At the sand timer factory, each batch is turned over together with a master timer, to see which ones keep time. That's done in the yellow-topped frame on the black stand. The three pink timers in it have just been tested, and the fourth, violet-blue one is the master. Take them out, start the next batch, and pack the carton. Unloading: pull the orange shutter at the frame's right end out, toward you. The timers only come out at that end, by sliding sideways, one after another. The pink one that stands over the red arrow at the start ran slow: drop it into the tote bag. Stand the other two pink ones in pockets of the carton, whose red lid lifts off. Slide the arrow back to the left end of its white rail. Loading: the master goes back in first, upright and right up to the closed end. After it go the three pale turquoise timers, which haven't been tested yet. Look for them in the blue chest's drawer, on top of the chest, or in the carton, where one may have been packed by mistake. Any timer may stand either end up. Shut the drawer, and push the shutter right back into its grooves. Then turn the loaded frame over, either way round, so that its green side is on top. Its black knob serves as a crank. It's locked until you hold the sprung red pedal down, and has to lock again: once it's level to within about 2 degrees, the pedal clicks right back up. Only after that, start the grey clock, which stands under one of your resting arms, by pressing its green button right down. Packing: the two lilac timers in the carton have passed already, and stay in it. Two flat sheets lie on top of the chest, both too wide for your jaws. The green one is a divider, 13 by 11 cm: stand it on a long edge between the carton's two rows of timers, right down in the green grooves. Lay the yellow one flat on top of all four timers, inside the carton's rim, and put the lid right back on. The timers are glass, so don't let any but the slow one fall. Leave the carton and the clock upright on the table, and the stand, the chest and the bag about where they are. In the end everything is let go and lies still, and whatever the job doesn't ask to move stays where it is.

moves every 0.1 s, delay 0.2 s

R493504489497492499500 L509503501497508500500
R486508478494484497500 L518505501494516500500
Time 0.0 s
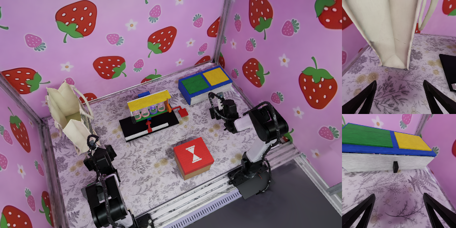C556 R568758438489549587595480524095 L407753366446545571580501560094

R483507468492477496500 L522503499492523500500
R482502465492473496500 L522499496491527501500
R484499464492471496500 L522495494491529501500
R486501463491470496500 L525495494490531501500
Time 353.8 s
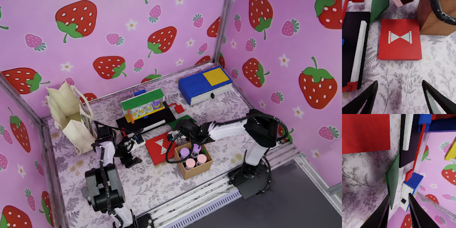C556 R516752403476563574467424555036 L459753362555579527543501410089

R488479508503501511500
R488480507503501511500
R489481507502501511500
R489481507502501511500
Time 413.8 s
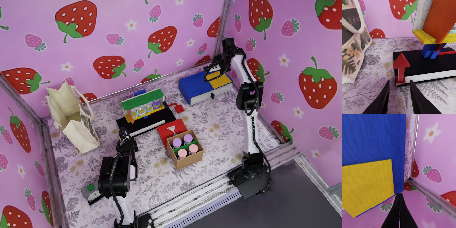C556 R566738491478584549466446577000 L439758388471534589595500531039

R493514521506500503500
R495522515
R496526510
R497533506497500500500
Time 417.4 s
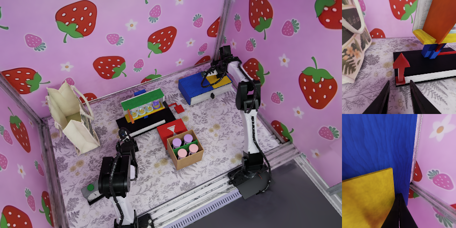C556 R564751496476581553467441574000 L439758388471534589595500531039

R513504475493500496500
R514505475493500496500
R513505481493500497500
R511506485494500497500
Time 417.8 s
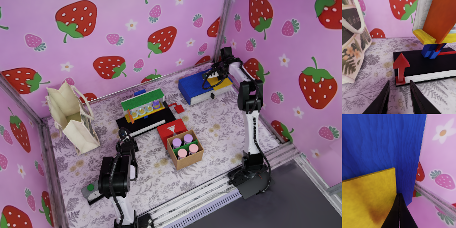C556 R565750491476583551466444575000 L439758388471534589595500531039

R509506489495500497500
R509506490495500497500
R509506490495500497500
R509506490495500497500
R505496498494501497500
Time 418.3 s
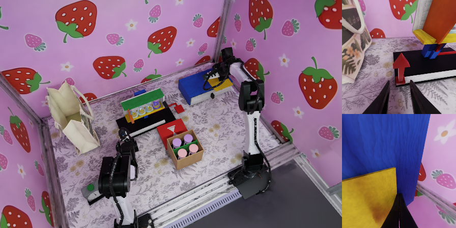C556 R566750489477583550466444576000 L439758388471534589595500531039

R500488505493501498500
R497477511499501500500
R495477512505500502500
R496484503505500502500
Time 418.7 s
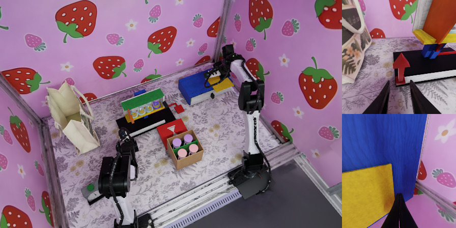C556 R567745489478585548465447578000 L439758388471534589595500531039

R496479505507500503500
R496475507508500503500
R495471510510500503500
R495474511509500503500
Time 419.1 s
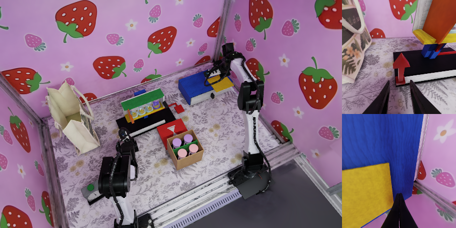C556 R567745489478586546465449579000 L439758388471534589595500531039

R495478511508500503500
R494481511508500503500
R494481511508500503500
R495482510507500503500
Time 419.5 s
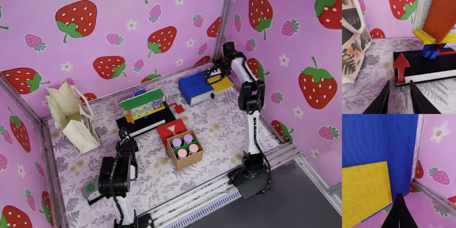C556 R567743489478585548465448578000 L439758388471534589595500531039

R496484507506500503500
R496489505504500502500
R497492503
R498498501
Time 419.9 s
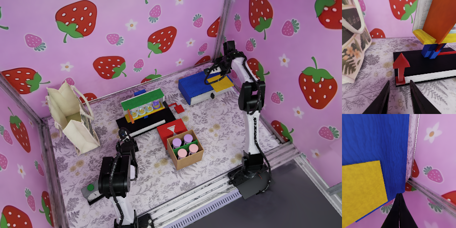C556 R566739491476582552467443575000 L439758388471534589595500531039

hold
hold
R498487506507498503540
R498473511515497506540
R500470503522496510540
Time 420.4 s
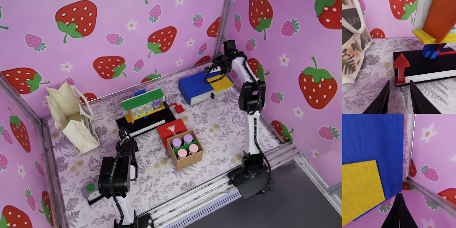C556 R566738492476581554467441574007 L439758388471534589595500531039

R506472495525496512522
R510477489526496512514
R511476491527496512500
R509479487526495511500
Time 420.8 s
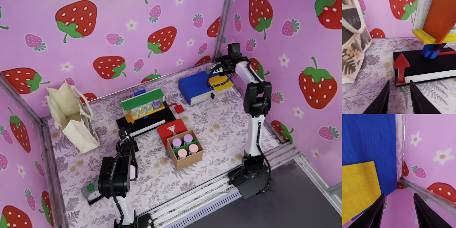C556 R566732488467569564471428563058 L439758388471534589595500531039

R509481483525495511500
R510482478524494510500
R512483476524495510500
R512485474523495509500
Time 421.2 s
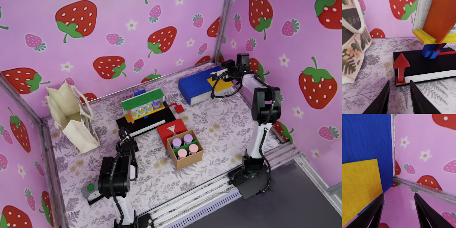C556 R570729480458550576478414545060 L439758388471534589595500531039

R513488472523495509500
R513491470521494508500
R513493469521494508500
R513495469520494507500
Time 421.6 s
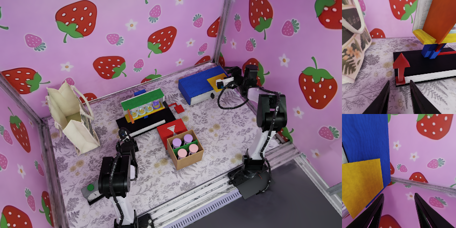C556 R575727470451531582485405528060 L439758388471534589595500531039

R513497469519495506500
R515503471517496504500
R517508473515497503500
R513522484509499502500
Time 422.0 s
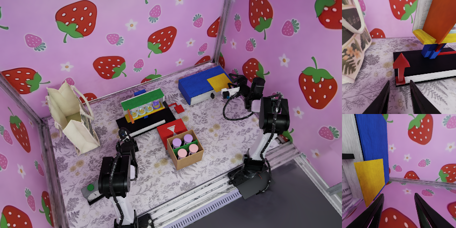C556 R580729460446515583492401512060 L439758388471534589595500531039

R507536493503500502500
R502542499498501501500
R502535499497501501500
R502529499497502501500
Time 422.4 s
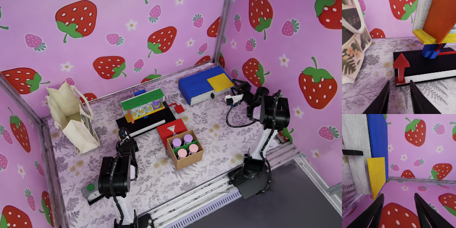C556 R584734455445506583494400503060 L439758388471534589595500531039

R501528499497502501500
R501531498496502501500
R501531498495502501500
R502528498495502501500
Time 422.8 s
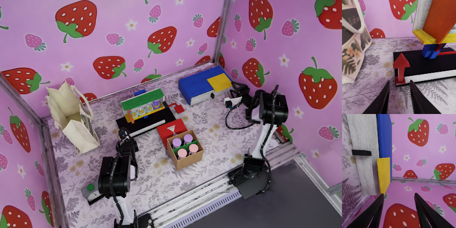C556 R584739456445506583494400503060 L439758388471534589595500531039

R501526498495502501500
R501526498495502501500
R501526498494502501500
R502526498494502501500
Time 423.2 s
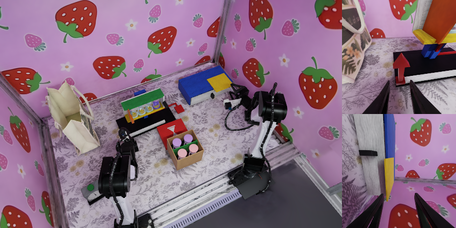C556 R584743456445507583494400504060 L439758388471534589595500531039

R502523498495502501500
R502521498495502501500
R502518498496502501500
R502517498496502501500
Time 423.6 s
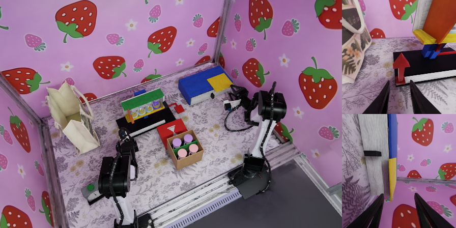C556 R584745456444508583494400505060 L439758388471534589595500531039

R501517498496502501500
R501518498495502501500
R501516497496502500500
R502510498497502500500
